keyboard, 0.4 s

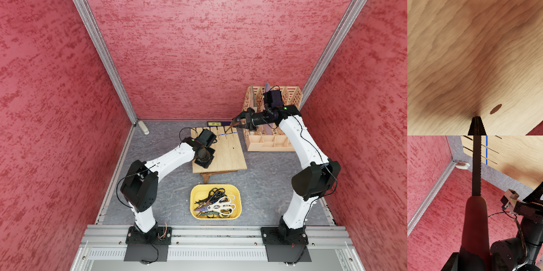R 148 558 532, -84 50 24, 6 51 -86, 29. L 35 751 444, 32 91 27, 49 -40 77, 0. Camera 885, 0 77 63, 100 0 0

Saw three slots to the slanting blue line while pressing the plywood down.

R> a2 f30 w16 x29
